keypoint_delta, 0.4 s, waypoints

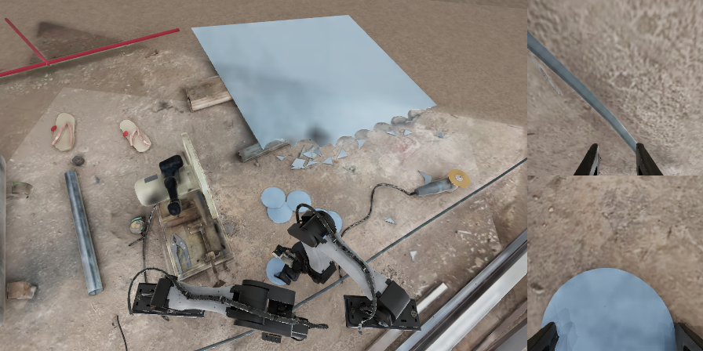R 95 1203 296, -60 77 19, 47 15 87, 93. L 48 1153 70, -2 100 0, -17 0 -99, 31. Camera 1224, 1 85 52, 100 -2 0

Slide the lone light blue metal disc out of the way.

R502506487503502496504506494 L500500500499500495500500504
